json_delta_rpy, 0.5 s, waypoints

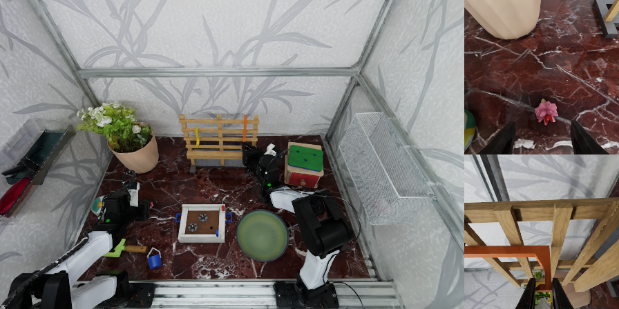R 480 -109 224, 91 40 -2, -3 1 -100, 14. L 304 305 80, 74 0 -67, 0 -100 -1, 56. Camera -111 -71 898, 63 1 -78, 0 -100 -1

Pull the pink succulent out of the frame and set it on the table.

{"right": {"position": {"x": -2.9, "y": -3.3, "z": -13.8}, "rotation": {"roll": -0.4, "pitch": 1.5, "yaw": -0.2}, "grip": 0.00}, "left": {"position": {"x": 2.4, "y": 0.1, "z": 7.1}, "rotation": {"roll": 0.0, "pitch": -0.8, "yaw": 0.0}}}
